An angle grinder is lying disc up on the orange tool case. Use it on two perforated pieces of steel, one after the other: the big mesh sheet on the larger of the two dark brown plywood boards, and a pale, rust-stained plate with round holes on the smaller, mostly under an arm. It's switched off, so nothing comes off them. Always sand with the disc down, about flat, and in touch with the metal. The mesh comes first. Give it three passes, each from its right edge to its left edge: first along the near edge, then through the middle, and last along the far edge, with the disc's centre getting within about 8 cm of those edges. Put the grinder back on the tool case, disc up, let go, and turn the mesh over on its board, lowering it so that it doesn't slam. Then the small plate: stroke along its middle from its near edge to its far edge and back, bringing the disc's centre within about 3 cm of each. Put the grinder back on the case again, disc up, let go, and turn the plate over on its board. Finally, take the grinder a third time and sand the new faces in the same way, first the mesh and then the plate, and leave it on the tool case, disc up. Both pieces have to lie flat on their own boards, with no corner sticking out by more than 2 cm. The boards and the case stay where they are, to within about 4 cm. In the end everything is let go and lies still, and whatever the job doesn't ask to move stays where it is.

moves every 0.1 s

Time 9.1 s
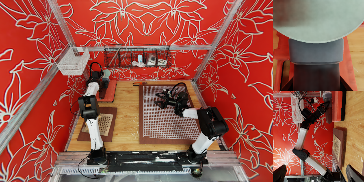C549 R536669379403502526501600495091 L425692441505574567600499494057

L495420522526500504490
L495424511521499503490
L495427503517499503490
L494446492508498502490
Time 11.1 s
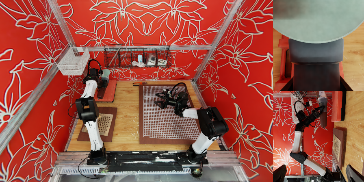C549 R536669379403502526501600495091 L427684432507579561600497493057

L491496495502497503490
L491495498502497503490
L492494502503498503490
L493495504503498502490
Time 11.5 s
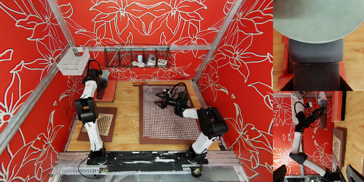C549 R536669379403502526501600495091 L425683430504580560600499495057

L496496504503499501490
L498497505
L500498505
L501497506
L501497506
L501496506503500500490
L501496506503500500490
L515495501503501493490
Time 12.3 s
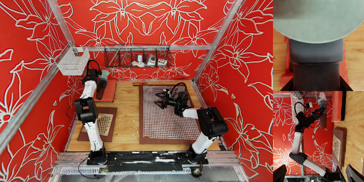C549 R536669379403502526501600495091 L424684429503580560600499496057

L529493497503502486490
L531493496502502485490
L541489494502503481490
L549487493503503478490
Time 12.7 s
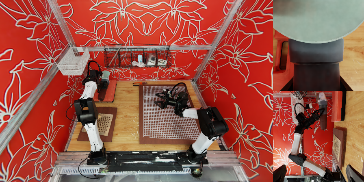C549 R536669379403502526501600495091 L429684427509580559600491497057

L544489492502503480490
L547488492502503478490
L549488493502503476490
L541491494502503478490
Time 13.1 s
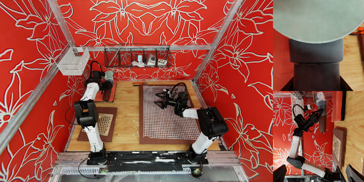C549 R536669379403502526501600495091 L442681422524577559596473497057

L544491493501503477490
L548489493502504475490
L542489495502504478490
L548487493503505476490
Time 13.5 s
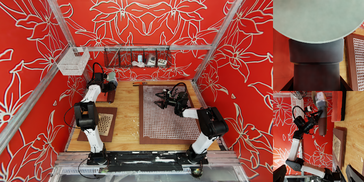C549 R536669379403502526501600495091 L451680418535573558591458499057

L552484493503505474490
L545485495504505477490
L548484494503506475490
L551482494504506474490
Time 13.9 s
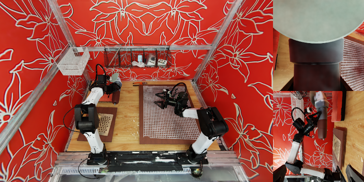C549 R536669379403502526501600495091 L462679414545567559583444500057

L543484496504506477490
L547482494504507476490
L551480493505507474490
L542480496505507478490
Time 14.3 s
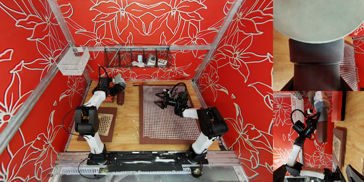C549 R536669379403502526501600495091 L472678410554559559573432502057

L547478494506507476490
L550475494507507474490
L541476497508506478490
L545474495508507476490
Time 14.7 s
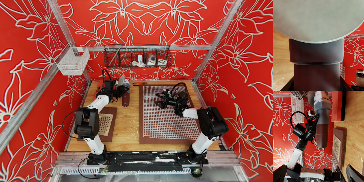C549 R536669379403502526501600495091 L482677407563551559561421503057

L548471495509507475490
L538471498510506479490
L542468496510506477490
L545465494512505475490
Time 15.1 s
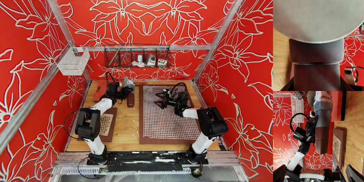C549 R536669379403502526501600495091 L492676403570540559547412504057

L536466498512504479490
L539463496513503477490
L540460496514501475490
L539458496515499472490
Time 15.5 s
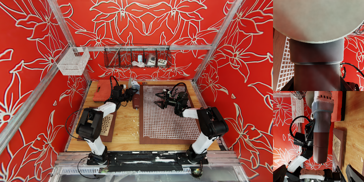C549 R536669379403502526501600495091 L504674399576528559532405505057

L537459496515499473490
L531460498515499475490
L520465504515498480490
L514471508514497482490
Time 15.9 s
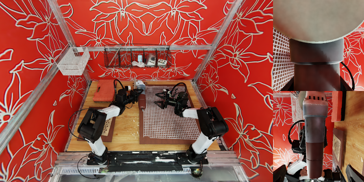C549 R536669379403502526501600495091 L514667394580513558515401501057

L512478508512497484490
L510485509510496486490
L510491508509496487490
L511494506508497488490
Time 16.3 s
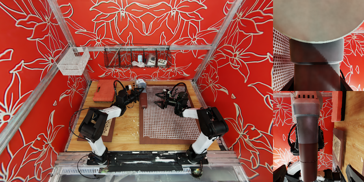C549 R536669379403502526501600495091 L516663394580505560507400499057

L512494505509498489490
L511492505509498489490
L509490506510497489490
L505489507511497490490
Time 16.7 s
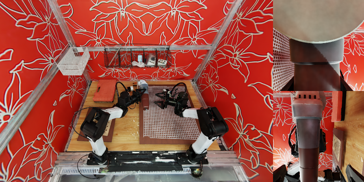C549 R536669379403502526501600495091 L520664392581503559503400501057

L502489509511496491490
L500490510511496492490
L500492510510496493490
L501493509510496493490
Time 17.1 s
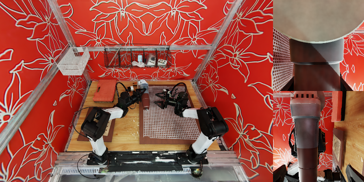C549 R536669379403502526501600495091 L520664393580501560501400501057

L501492508510497493490
L501486505511498493490
L500475502513499493490
L500463498516500492490
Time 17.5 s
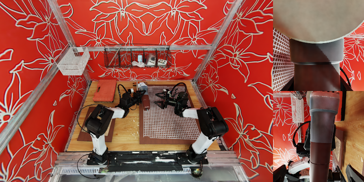C549 R536669379403502526501600495091 L520673396578507562503400507057

L500456496518501491490
L500456496518501491490
L500456496518501491490
L499456496518501491490
L499456497518501491490
R490502495497496501500 L499456497518501491490
R479505489493491503500 L499456497517501491490
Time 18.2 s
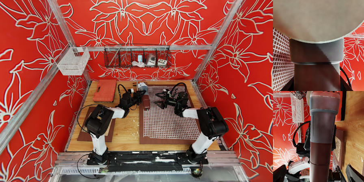C549 R536669379403502525500600494090 L520673395578507562503400507057

R466505492492491503500 L499456497517501491490
R456505496493492503500 L498456498517500491490
R457501503496496502500 L498456498517500491490
R463497509 L498457499517500491490
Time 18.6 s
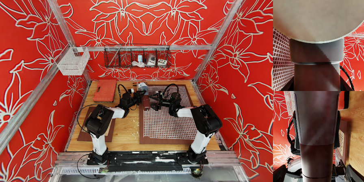C549 R522670375401501514499599488090 L520673395579507561503400507057

R471498512 L498457499517500491490
R476500513498503501500 L498457499517499491490
R484503511498503500500 L498457498517499491490
R491504509497503500500 L498457499517499491490
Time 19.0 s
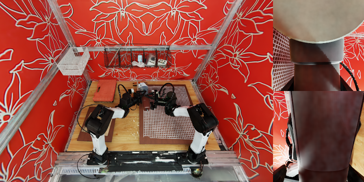C549 R516669377401500515498599490091 L521673395579507561503400507057

R496504508497503500500 L497457499517499491490
R497505507497502500500 L498458499517499491490
R497505506497502500500 L498458499517499491490
R497505506 L498459499517499491490
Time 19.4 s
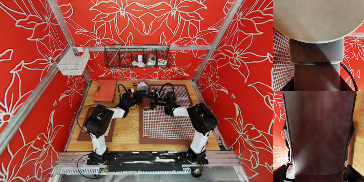C549 R516670378401500517498599488090 L520672395579506561503400507057

R497503504 L498461499517499491490
R498501503 L498462499516499491490
L498462499516499491490
L498462499516500491490
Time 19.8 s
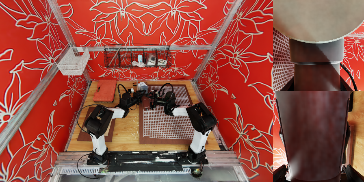C549 R515670379402500518498599487090 L520672395578506562503400506057

L499462499516500491490
L499462498516500491490
L500462498516500491490
R501499500500500500460 L499461498516500491490
R502498500500500500460 L499461498516500491490
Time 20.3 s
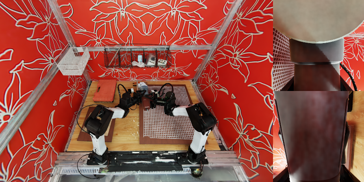C549 R515670379402500518498599487062 L520672395578506562503400506057

R502498500500500500460 L499462498516500491490
R502498500500500500460 L499462498516500491490
R502493500503500501460 L499471499512500493490
R503489499505500502460 L499478499509500495490
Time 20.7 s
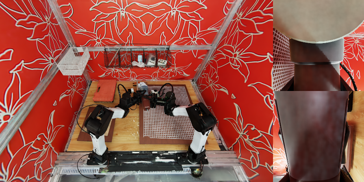C549 R515670379402500518498599487053 L520672395578506562503400507057

R503487499507500503490 L499484499507500496490
R503486499507500503490 L500484499507500497490
R502484498509500503490 L500489499505500498490
R502483498510500504490 L500493499504500498490
R502482498511500504490 L500496499503500499490
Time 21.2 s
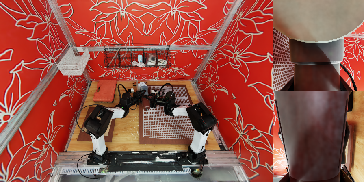C549 R515670379402500518498599486053 L520672395578507562503400507057

R503480498512500504490 L500499500502500499490
R503479498514500505490 L500502500501500500490
R503478497515500505490 L500505500500500500490
R503476497516500505490 L500507500499500501490
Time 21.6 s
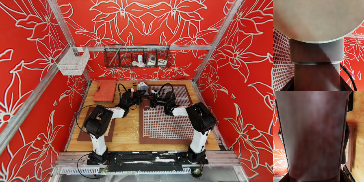C549 R515670379402500518497599485053 L520672395578509562504400509057

R503476497516500505490 L500506499
R503476497516500505490 L500506499
R503477496517500504490 L499506499
R503477496517500504490 L499506499
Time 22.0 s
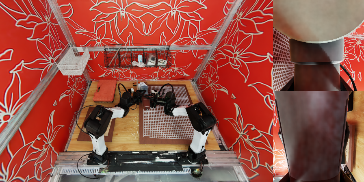C549 R515670379402499518496599485053 L520672395578509562505401509057

R503477496517500504490 L500506499
R503477496517500504490 L500506499
R502477496517500504490 L499506499
R502478496517500504490 L499506499
R502478496516500504490 L499506499
R502479496515500504490 L500507499
R501480496513499504490 L500508499
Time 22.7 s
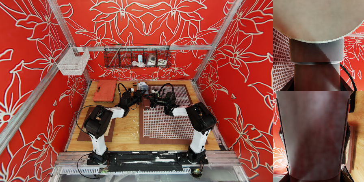C549 R515669379402498518496599489053 L520671395578508562505400506057

R501481496512499504490 L499509499
R501481497510499504490 L499510499497500500490
R501482497509499503490 L499510499496500500490
R501483497508499503490 L500511499496500500490
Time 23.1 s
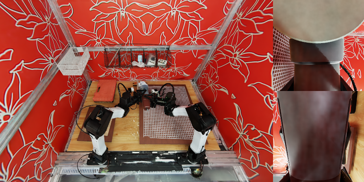C549 R515669379402498518496600492053 L521670395579506562505400504057

R500483497508499503490 L499511499496500500490
R500484497508499503490 L500515499494500502537
R501484497507499503490 L500519499492500504537
R501484498507500503490 L500525501489503505531
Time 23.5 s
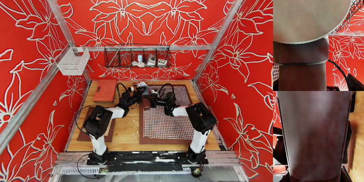C549 R515670379402499517497600491053 L520667395579502562500400503093

R500480499508500504490 L499542504484506509500
R500480499508500504490 L500543505484510508500
R500480499508501504490 L501544506484512508500
R500480500508501504490 L501539509487512506500
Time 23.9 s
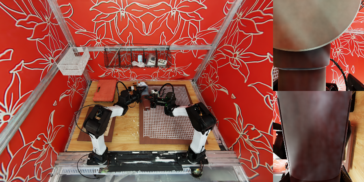C549 R515670379402499517497600491053 L520667396584503554500400507093

R501481500508501504490 L501535511490512504500
R501481500508500504490 L501529510494508504500
R500481498508500504490 L500523508498504504500
R500481497508499504490 L499523507498501505500
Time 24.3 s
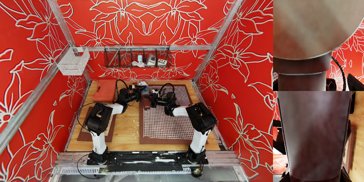C549 R516669379402498519497600491053 L521666396589501546498400507093

R500482498508499504490 L499524508497500505500
R499485498507499504490 L499527509495499506500
R499487498507499503490 L499530509494498506500
R499489498506499503490 L500532509493498507500
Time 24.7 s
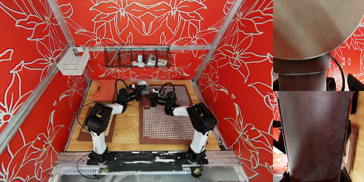C549 R516667379402497519496600492053 L521664396589499545496400504093

R500489498506499503490 L500532509493498507500
R499490498507499503490 L500532509493498507500
R499489497507499503490 L499530507493498507500
R500488497509500503490 L498528504492498506500
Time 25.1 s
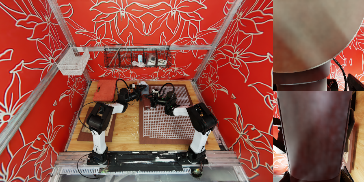C549 R516668379402499518496599489053 L521666398589499546498400502093

R500487498510500504490 L498525502492499505500
R500486498511500504490 L498523501492499504500
R500485498512501504490 L498521501492499504500
R500484499512501504490 L499519499492500503500
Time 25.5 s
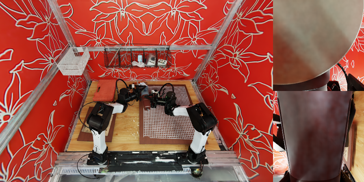C549 R516669378401500517498599486053 L520668399588502548500400503093

R501483500513502505490 L501517497492501503500
R501481500514502505490 L501514496494502502500
R502480500515502505490 L501511496495502501500
R502480501515502505490 L501508496497501501500
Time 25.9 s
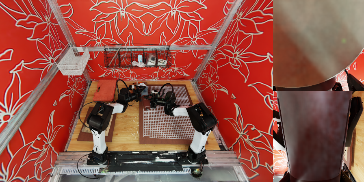C549 R515670378401501516498599484053 L520671399588505548502400507093

R502479501515502505490 L501505497
R502479500515501506490 L501504497
R502478500515501506490 L501503497
R502477499515500506490 L501501497
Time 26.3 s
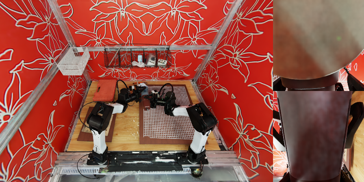C549 R515670379402501518499599484053 L520672399588507548503400509093

R502478498515500506490 L501500498
R502477498515500506490 L501498499
R501478498515500506490 L501498499
R501478497514500506490 L500498499
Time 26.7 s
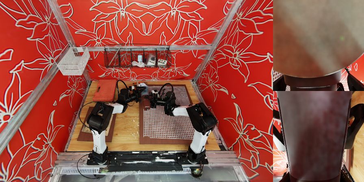C549 R515670379402501518499599485053 L520672399588507548503400509093

R501477497514500506490 L501501499500500500460
R501477498514500506490 L501503500500500500460
R501477498514500506490 L501502500500500500460
R501477497514500506490 L500500501501500500460
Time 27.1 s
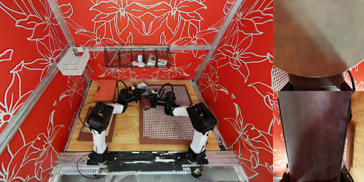C549 R515670379402501518499599486053 L520673399588508548503401510058

R501483498510500505490 L500496501503500499460
R501488499507500503490 L500492501505500498460
R501491499505500502490 L501490500506500498490
R501491499505500502490 L501490500506500498490
